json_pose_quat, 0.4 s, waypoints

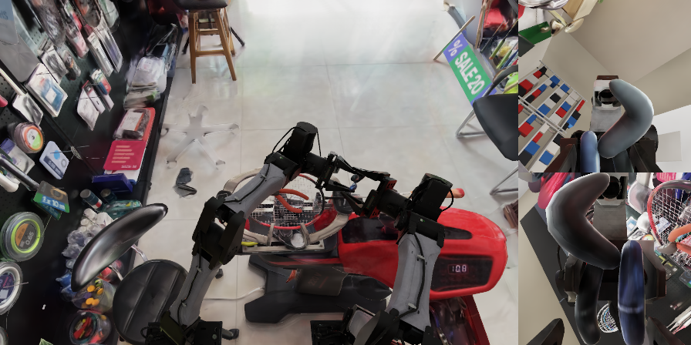R 320 -223 1230, 70 69 -21, -58 36 -73, 68. L 343 -240 1196, -42 -90 -11, 59 -36 72, 44. Camera -90 4 1902, 55 1 -83, -1 -100 -2
{"right": {"position": [0.320, -0.223, 1.230], "rotation": [0.627, -0.564, 0.537, -0.019], "gripper": 0.068}, "left": {"position": [0.343, -0.240, 1.196], "rotation": [0.551, 0.734, 0.119, -0.379], "gripper": 0.044}}

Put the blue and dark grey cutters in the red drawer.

{"right": {"position": [0.319, -0.225, 1.222], "rotation": [0.618, -0.565, 0.547, -0.024]}, "left": {"rotation": [0.550, 0.734, 0.121, -0.380], "gripper": 0.000}}
